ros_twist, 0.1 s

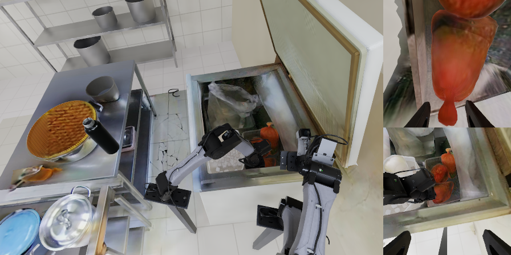R 193 -253 529, 63 8 -77, 12 -99 0, 92. L 296 -147 177, 10 -26 -96, 29 -92 28, 46. Camera -220 -49 1243, 55 25 -80, 24 -96 -14

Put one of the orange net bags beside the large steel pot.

right_twist: {linear: {x: 0.000, y: 0.000, z: 0.000}, angular: {x: 0.00, y: 0.00, z: 0.00}}
right_gripper: {position: 0.092}
left_twist: {linear: {x: 0.000, y: 0.000, z: 0.000}, angular: {x: 0.00, y: 0.00, z: 0.00}}
left_gripper: {position: 0.046}
